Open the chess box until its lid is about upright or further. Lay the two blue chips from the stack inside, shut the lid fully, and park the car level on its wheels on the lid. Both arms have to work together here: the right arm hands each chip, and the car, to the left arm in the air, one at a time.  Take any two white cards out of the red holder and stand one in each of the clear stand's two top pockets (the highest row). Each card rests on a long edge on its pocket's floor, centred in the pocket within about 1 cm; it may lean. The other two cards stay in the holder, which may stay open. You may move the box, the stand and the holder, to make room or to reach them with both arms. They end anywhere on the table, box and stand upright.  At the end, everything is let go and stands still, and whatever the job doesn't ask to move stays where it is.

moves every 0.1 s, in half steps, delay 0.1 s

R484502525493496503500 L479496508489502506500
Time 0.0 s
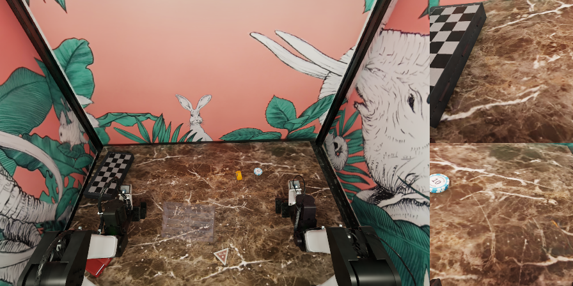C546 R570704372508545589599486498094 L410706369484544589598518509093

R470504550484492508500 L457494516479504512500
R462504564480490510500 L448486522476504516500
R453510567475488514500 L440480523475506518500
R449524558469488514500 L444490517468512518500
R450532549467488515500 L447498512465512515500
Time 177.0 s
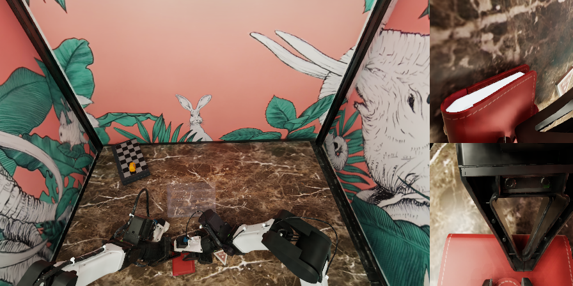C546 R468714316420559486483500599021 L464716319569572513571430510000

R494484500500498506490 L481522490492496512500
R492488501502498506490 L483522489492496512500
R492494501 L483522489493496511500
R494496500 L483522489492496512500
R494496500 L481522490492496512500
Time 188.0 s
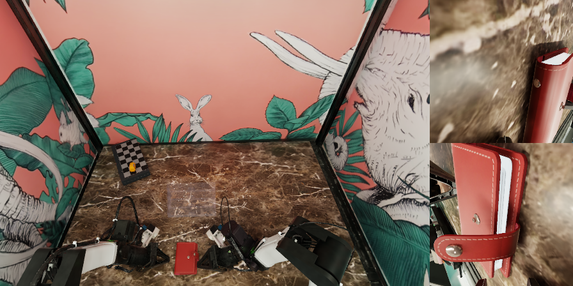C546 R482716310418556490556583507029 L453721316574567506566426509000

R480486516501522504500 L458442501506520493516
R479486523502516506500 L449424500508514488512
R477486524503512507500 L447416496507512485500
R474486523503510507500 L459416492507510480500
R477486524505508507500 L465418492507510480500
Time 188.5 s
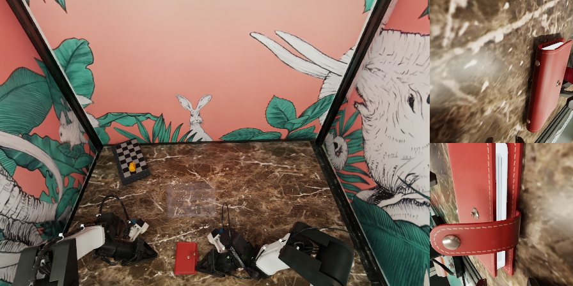C546 R481716308418557495557582503029 L441713316573568503568427506015

R481488522505508507500 L472424494507508480500
R485488523505508507500 L475428501508506482500
R485488523505508507500 L478434504509504484500
R485488523505508507500 L483440506510502486500
R485488523505508507500 L491450510510500486500
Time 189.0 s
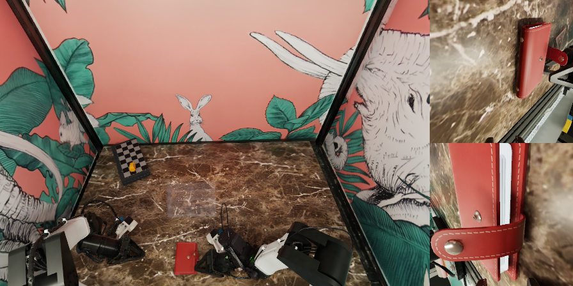C546 R480716309418557495557582502029 L434705314576565499565424504015

R484488521504506505500 L498460511510500488500
R484488519504506505500 L502468516510498488500
R482490515504504505500 L503470520511496489500
R481490512504502505500 L502472523512494491500
R480488510504502505500 L501472525512492491500
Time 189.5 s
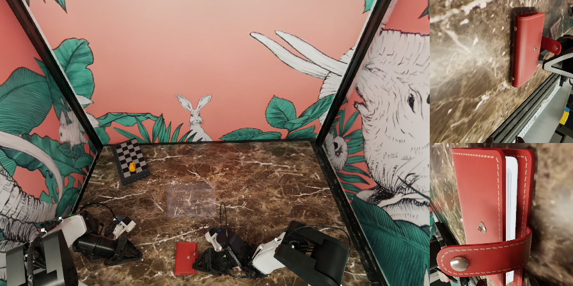C546 R478716310418557497557582501029 L434703313577564496564423503015

R481490507 L502474523512492491500
R481490505 L505478518510494492500
R480490503 L507484512508496493500
R484490504 L505488507505496496500
R489490504 L502494506
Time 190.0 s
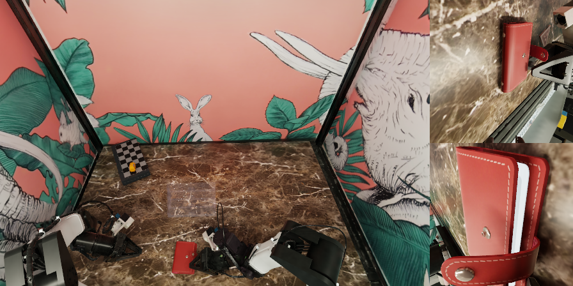C546 R475716311418557498557582501029 L434700315579561501561421501015

R493490503
R493490503
R493490503
R493490503
R493490503
R493490503
R494490502
R494490502
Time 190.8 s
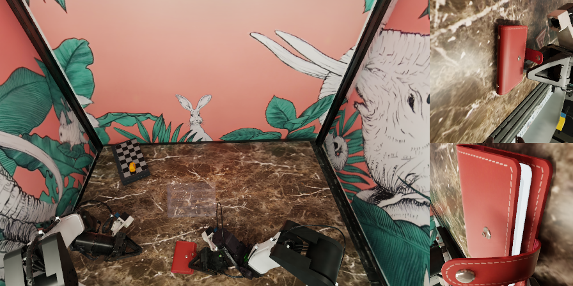C546 R475716311418557498557582501029 L434699316580560502560420501015

R494490502
R494490502
R494490502
R494490502
R494490502
R496492501
R496492501
R496492501
R496492501
R496492501
R499492503501504504500
R501492502501510504500
R503492503501514504500
R507496502503516501500
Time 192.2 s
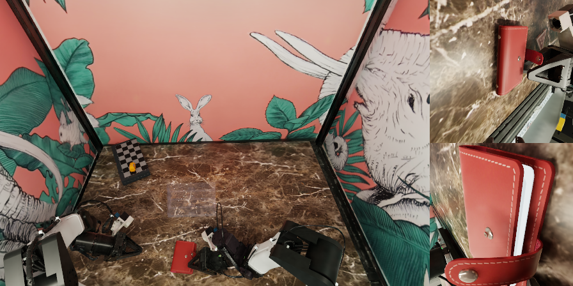C546 R474715311417556500556583500029 L434699316579561502561420501015

R509496501502512499500
R508492503503510501500
R508494503501506502500
R507492502
R506492500
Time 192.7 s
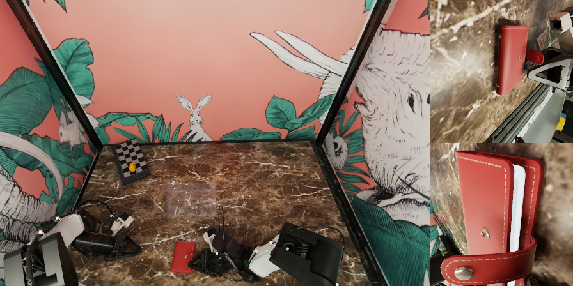C546 R475716311417556504556583497029 L434700316579561502561421501015

R504494500
R503494501
hold
hold
hold
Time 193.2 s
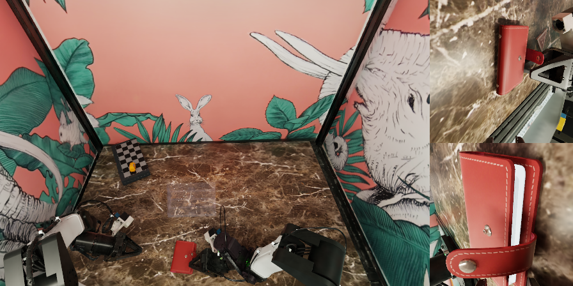C546 R476715311417556506556583497029 L434700316579561502561421501015

hold
R494500500
R487500501
R484500502
R477500502
R474500504
R475506503
R483512500
R491518499498500494500
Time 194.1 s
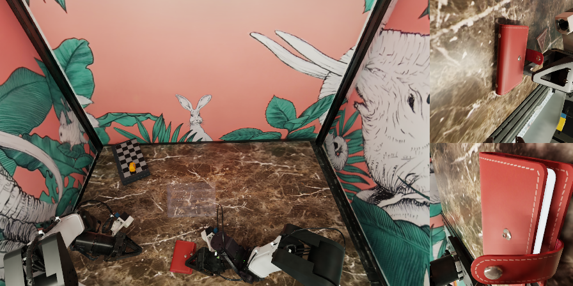C546 R472713311416554506554584498029 L434700316579561502561421501015

R494516500498500494500
R494516500498500494500
R494516500498500494500
R494516500498500494500
R497516499
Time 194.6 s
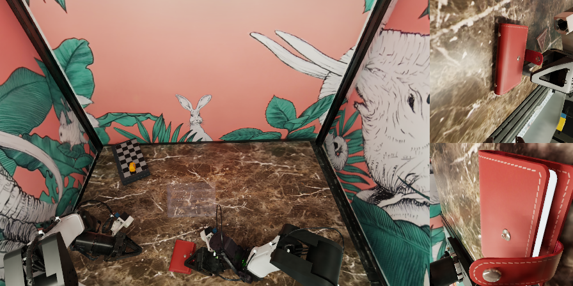C546 R471713312416554506554584498029 L434700316579561502561421501015

R499512498
R501508497
hold
hold
hold
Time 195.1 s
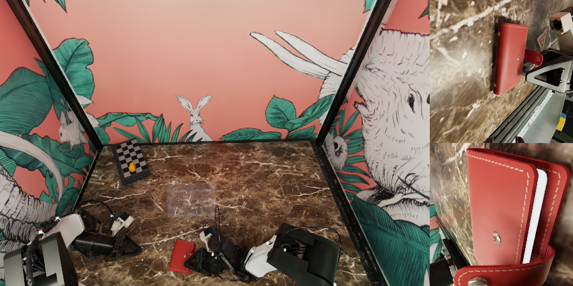C546 R471715311417556506556583497029 L434700316579561502561421501015

R500496500500504500500
R498492501500510500500
R498488501500514500500
R499484503500516500500
R497482503501512502500
R496478506501508502500
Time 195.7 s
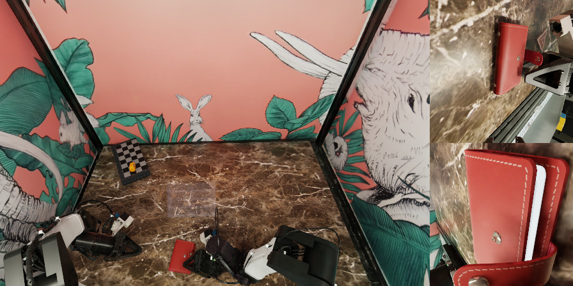C546 R471715311419557510557582494029 L434700316579561502561421501015

R492474507501506504500
R490470508
R491470505
R493470505
R495472504502502506500
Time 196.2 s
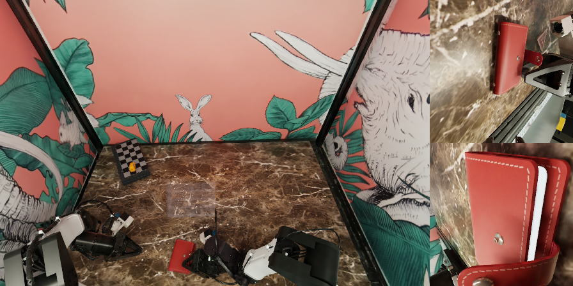C546 R470714311419558512558581492029 L434700316579561502561421501015

R495474504502500506500
R493474505502500506500
R493474505505500507500
R495476504505500507500
R497484503
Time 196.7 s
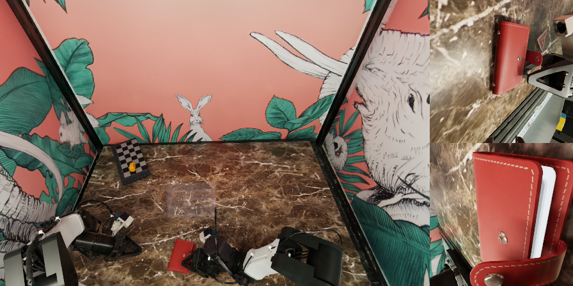C546 R469712312419557512556582492029 L434700316579561502561421501015

R499492503
hold
hold
hold
hold
hold
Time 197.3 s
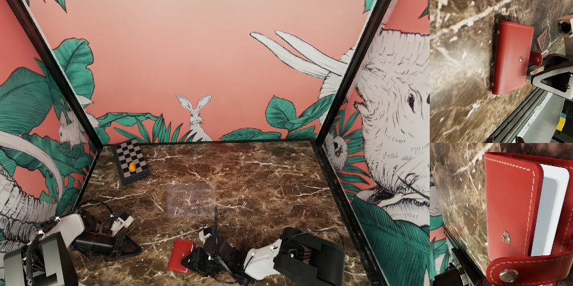C546 R469711312418556513555583493029 L434700316579561502561421501015

hold
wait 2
R502504499
R502504499
R489496504499504498500
R475488507497506499500
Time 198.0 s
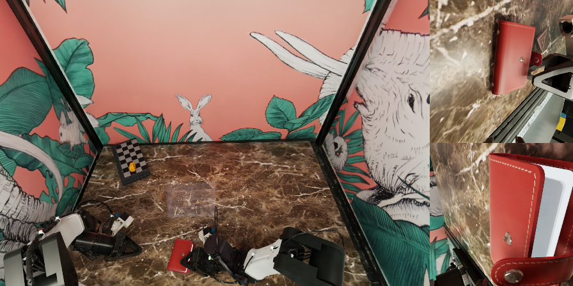C546 R469711312418555513555583493029 L434700316579561502561421501015

R460480518497506499500
R450474526
R446480531495504493500
R444494534493502488500
R440520527489502476500
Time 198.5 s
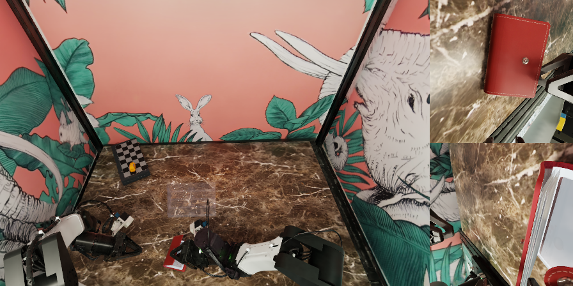C546 R458701317416551516551586495029 L434700316579561502561421501015

R434538519487502466500
R438562511487502460500
R446580504486502456500
R462596495486500458500
R472602494487500460500
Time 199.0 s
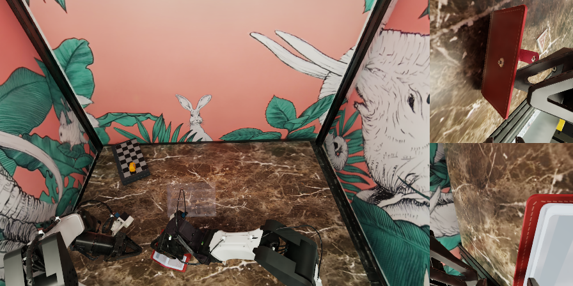C546 R441703323423561515561579492029 L434700316579561502561421501015

R530556484490500474500
R576502475494500489500
R604474469
R592448471500500504500
R575444482502500510500
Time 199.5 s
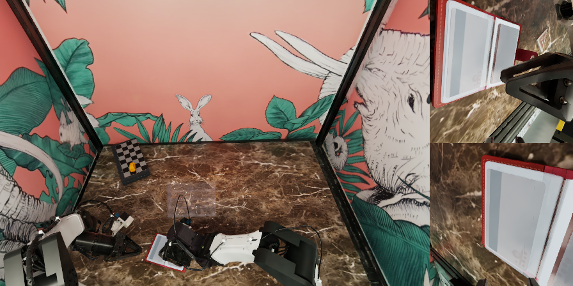C546 R453705318429569513568573490029 L434700316579561502561421501015

R551474489
R559494486498496501510
R566500481501494497510
R558500482501494497506
R539496490512484498500
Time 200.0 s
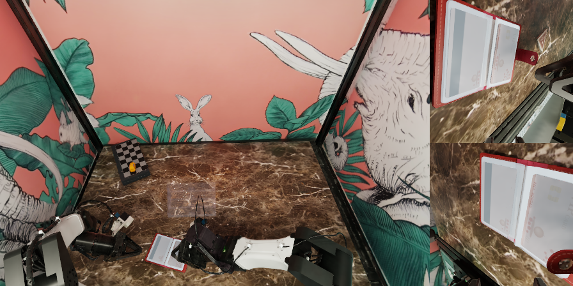C546 R466702315427567516567574492039 L434700316579561502561421501015

R522502496521474494500
R524516495528466489500
R524518495532462488500
R521516494534460489500
R520514497536458488500
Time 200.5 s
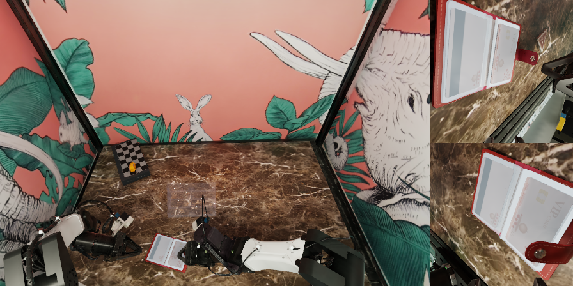C546 R469702315428567515569570517039 L434700316579561502561421501015

R519514495536458488500
R518514497536458488500
R519516495536458488500
R519516495536458488500
R519516495536458488500
